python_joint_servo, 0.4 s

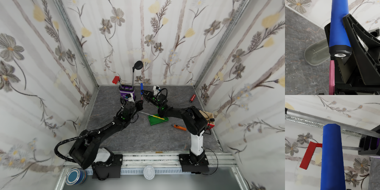R joints 34 116 67 56 -14 78, 450 58 244, 65 75 11, 25 -7 -97, 24. L joints -34 79 42 21 -3 -53, 365 71 224, 83 -49 -28, -15 -66 74, 14. Camera -112 73 897, 63 -2 -78, -1 -100 1
right.servo_j([0.601, 2.021, 1.175, 0.985, -0.253, 1.370])
right.gripper.move(0.024)
left.servo_j([-0.598, 1.376, 0.740, 0.367, -0.060, -0.919])
left.gripper.move(0.014)

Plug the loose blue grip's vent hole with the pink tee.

right.gripper.move(0.000)
left.servo_j([-0.615, 1.353, 0.731, 0.358, -0.057, -0.925])
left.gripper.move(0.000)
